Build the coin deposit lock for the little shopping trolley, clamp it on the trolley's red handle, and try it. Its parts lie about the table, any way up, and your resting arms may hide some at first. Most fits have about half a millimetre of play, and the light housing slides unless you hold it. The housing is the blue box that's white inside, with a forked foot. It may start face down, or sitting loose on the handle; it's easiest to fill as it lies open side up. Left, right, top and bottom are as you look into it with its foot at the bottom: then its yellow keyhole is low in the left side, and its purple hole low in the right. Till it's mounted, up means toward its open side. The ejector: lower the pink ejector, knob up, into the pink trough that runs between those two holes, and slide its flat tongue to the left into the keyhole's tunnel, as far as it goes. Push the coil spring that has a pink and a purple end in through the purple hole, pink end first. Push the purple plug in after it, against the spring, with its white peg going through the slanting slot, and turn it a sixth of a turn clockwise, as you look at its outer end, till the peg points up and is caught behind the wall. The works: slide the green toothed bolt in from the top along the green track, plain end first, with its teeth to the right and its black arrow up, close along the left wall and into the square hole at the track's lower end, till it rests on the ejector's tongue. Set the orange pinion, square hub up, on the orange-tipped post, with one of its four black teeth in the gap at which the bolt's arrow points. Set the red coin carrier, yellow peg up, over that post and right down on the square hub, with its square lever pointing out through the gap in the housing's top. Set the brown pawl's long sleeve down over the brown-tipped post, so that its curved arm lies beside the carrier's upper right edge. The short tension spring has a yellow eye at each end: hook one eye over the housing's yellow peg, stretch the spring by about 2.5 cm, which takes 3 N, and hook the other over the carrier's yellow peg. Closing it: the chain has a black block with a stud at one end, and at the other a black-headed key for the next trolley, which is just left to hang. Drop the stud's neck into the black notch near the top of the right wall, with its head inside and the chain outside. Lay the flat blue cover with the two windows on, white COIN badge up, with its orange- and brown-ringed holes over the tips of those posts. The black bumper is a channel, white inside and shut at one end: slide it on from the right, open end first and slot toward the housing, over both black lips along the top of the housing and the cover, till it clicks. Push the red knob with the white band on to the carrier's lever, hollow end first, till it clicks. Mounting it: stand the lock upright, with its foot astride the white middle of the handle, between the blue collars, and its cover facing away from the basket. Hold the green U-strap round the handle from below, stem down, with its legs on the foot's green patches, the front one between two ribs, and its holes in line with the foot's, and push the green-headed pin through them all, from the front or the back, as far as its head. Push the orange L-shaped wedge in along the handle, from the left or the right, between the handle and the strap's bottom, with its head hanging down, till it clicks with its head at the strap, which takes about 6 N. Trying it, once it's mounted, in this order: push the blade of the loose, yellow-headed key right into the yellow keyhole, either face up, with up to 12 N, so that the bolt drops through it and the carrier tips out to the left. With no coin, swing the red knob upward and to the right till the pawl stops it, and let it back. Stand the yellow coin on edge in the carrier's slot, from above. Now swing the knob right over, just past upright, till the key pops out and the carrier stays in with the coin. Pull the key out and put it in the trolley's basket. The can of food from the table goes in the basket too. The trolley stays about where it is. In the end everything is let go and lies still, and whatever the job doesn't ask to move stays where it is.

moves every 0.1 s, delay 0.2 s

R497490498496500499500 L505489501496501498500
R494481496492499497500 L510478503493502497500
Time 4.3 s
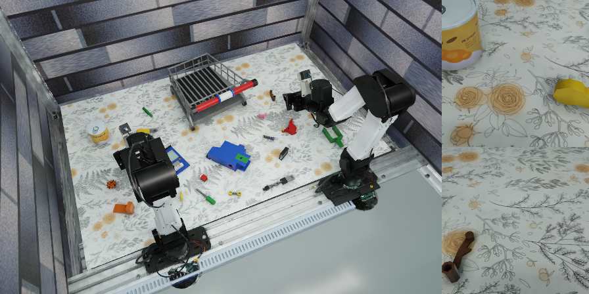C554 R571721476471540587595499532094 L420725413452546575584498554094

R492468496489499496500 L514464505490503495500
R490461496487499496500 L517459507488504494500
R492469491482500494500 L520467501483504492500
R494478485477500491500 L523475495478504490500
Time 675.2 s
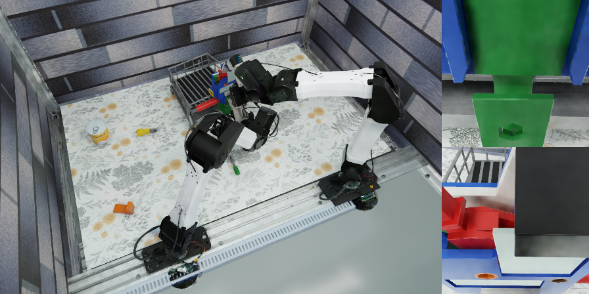C554 R507685443454556569584500555000 L504719446447526581584499555023

R494496505
R493496505
R493495505
R493495505
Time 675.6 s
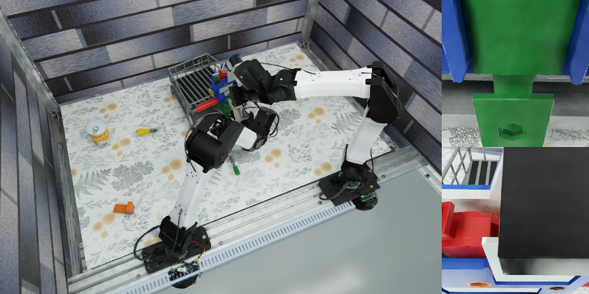C554 R507686445455556569584500555000 L504719446447527581584499555023

R493495505
R494494504
R494494503
R495493502
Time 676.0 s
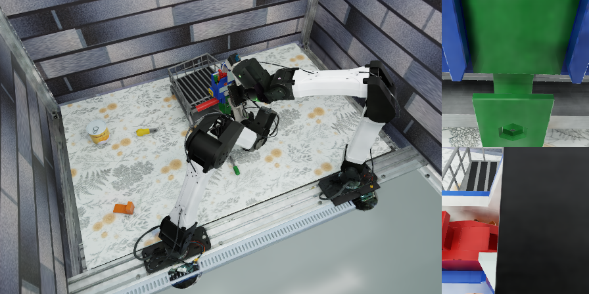C554 R506686446455557569584500555000 L505720446447527581584499555023

R495493502
R495493502
R496494502
R497495501
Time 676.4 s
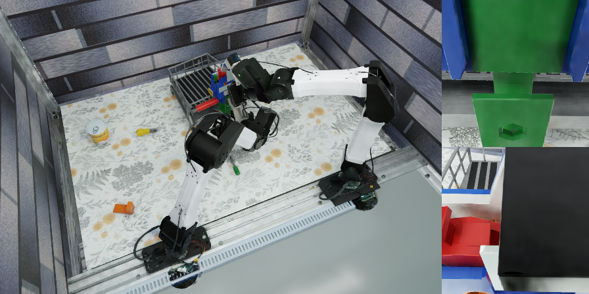C554 R506686446455556569584500555000 L505720446447527581584499555023

R500500500
R500500500
hold
hold
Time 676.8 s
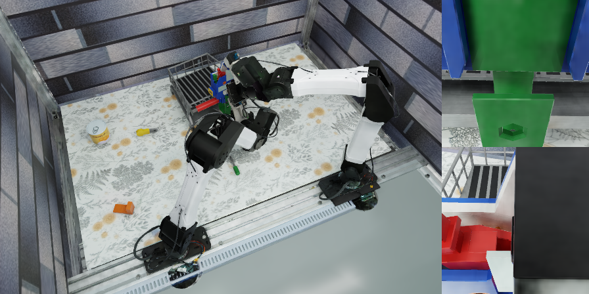C554 R505685446454556569584500555000 L504720446447527581584499555023

R504502496
R508502492500501499500
R511499488
R513497485499501498500
R515494485
R515487483
R514483483500502500500
R512484486
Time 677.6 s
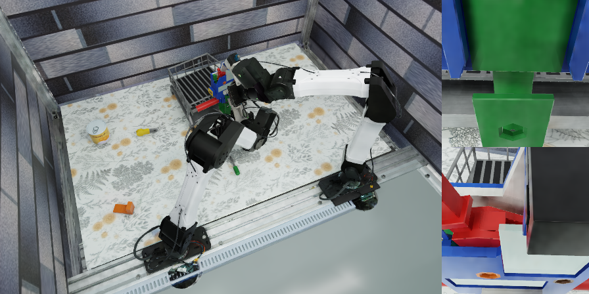C554 R506685443454557568583500556000 L505719446447527581584499555023

R510485492501503502500
R509488497501503502500
R509491498501503501500
R508491498501503501500
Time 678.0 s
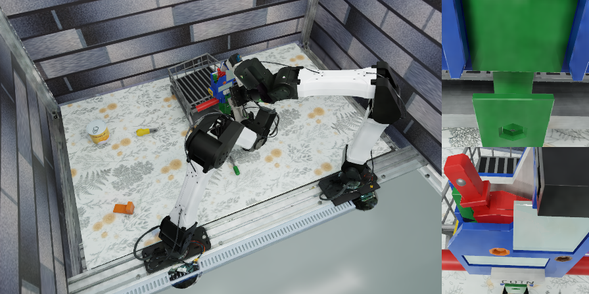C554 R507683440454558568583500556000 L505719446447527581584499555023

R508491498502503501500
R506491498502502501500
R504494498
R502499499
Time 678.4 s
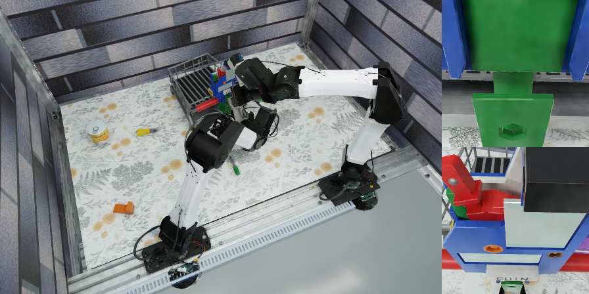C554 R509681440455557569584500555000 L504719446447527581584499555023

R501502500
R500503500
R500503500
R499503500
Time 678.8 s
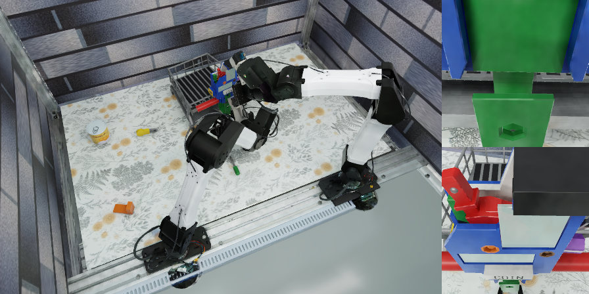C554 R509680440455556570584500554000 L504719446447527581584499555023

R499503500
R499502499
R500502500
R500502500
R500502500
R500502500
R500502500
R500502500
R500502500
R500502500
R500502500
R500502500
R514490493498495501539
R528477486497491502539
R534475487497484505525
R533476492498479507500
R524493500501476506500
R511504501503473506500
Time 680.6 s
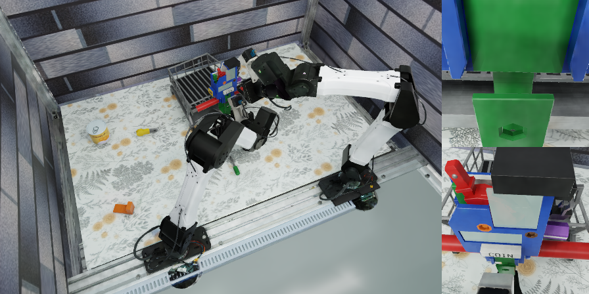C554 R520673437446555564578505562038 L504719446447527581584499555023

R501508501506471507500
R498503502509470510500
R496498503512471513500
R495494504515471514500
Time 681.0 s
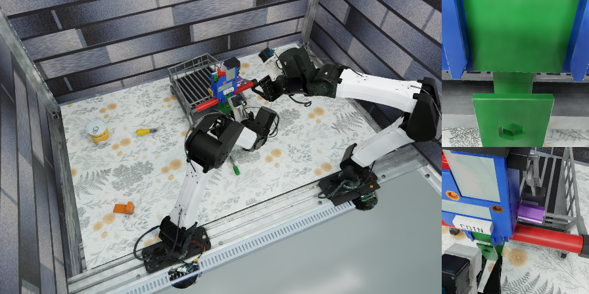C554 R528681441434554552565506576038 L504719446447527581584499555023

R493495504518471515500
R492495504520472515500
R492498504522473515500
R491500505523473514500
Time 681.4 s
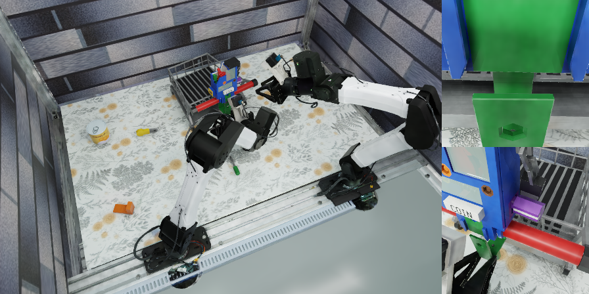C554 R530687445420544542548503588038 L504719446447527581584499555023

R490504506524475513500
R490506507525475513500
R487510508526477513500
R487510509526479513500
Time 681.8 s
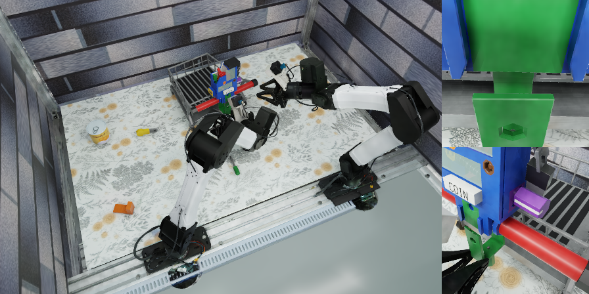C554 R530695449410532531530493595038 L504719446447527581584499555023

R488503505523483511500
R488496503520486510500
R488493503518489509500
R489498504514492507500
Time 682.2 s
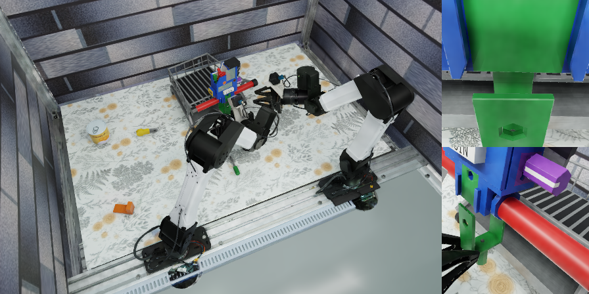C554 R527703453405521521517480597038 L504719446447527581584499555023

R491500505510494505500
R492497505509495505500
R492495505508495505500
R493496506507495504500
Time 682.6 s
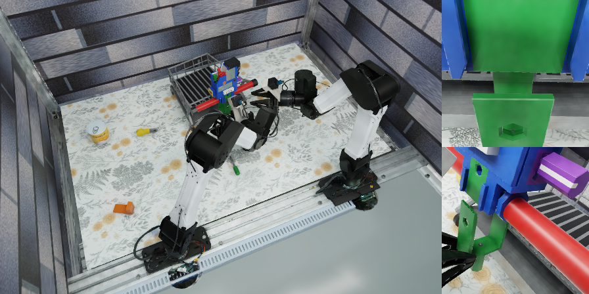C554 R525706454403517518514474595038 L504719446447527581584499555023

R493498505506495503500
R493498505506496503500
R494499505505496503500
R496498504504497503500
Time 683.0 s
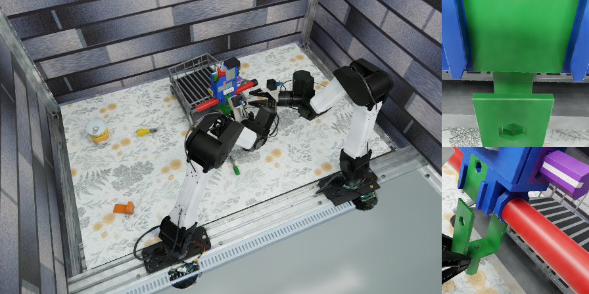C554 R523707455402514517512470595038 L504719446447527581584499555023

R497496502504497502500
R498494502504497502500
R498495501503497502500
R498495502502498502500
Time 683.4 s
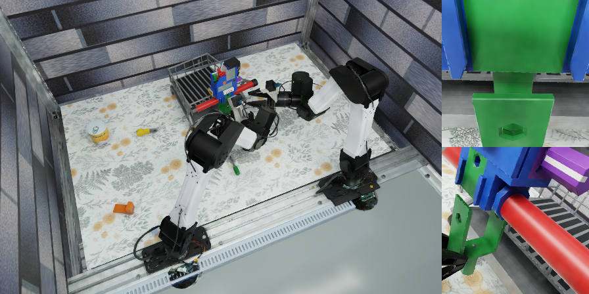C554 R523708455402513516511469594038 L504719446447527581584499555023

R498495502502498502500
R499497502
hold
hold
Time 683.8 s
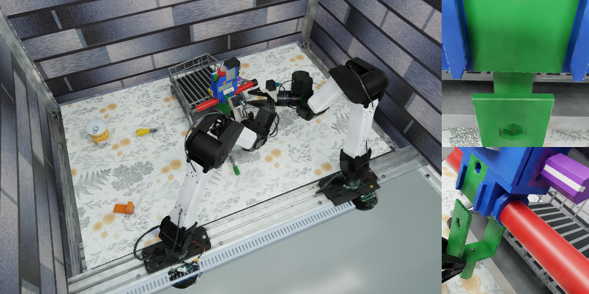C554 R522707456402511515511467594038 L504719446447527581584499555023

hold
hold
hold
L500500499498501500490
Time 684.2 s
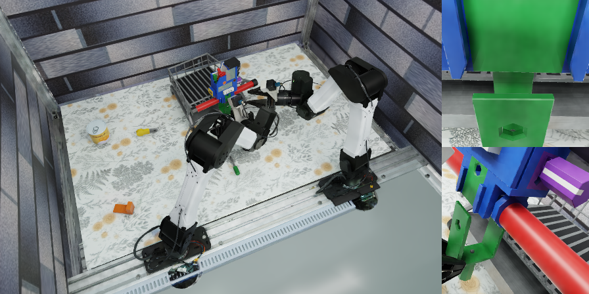C554 R522707456402511514510466594038 L504719446447527581584499555023

L500501497496500500490
L501498497496501500490
L502494498497501499490
L503491500
L504490502
L505489502501501497490
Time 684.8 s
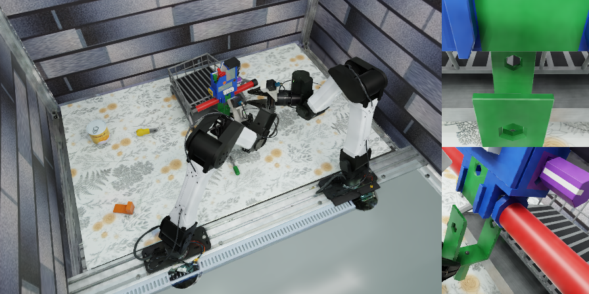C554 R522707456402511514510466594038 L503721445446529579583503555023

L505488503501501497490
L505488503501501497490
L505489502501502497490
L504491501501502497490
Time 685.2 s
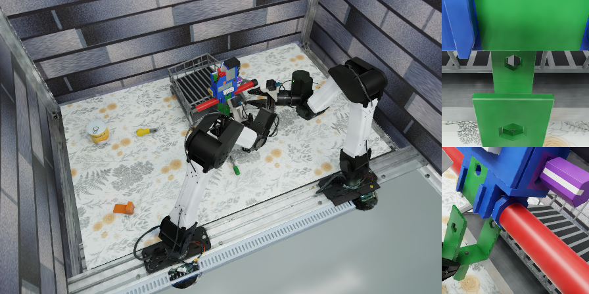C554 R522707456402511514510466594038 L504721445446529579583503556023

L503494501
L502498500
hold
hold
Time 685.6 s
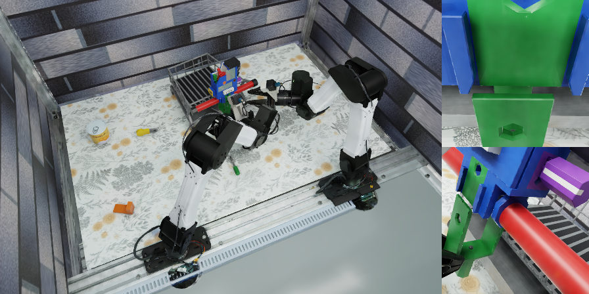C554 R522707456402511514510466594038 L504718445448529580584500555023

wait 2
L499498500499500502490
L499495500498501503490
L500492500498501503490
L500489500
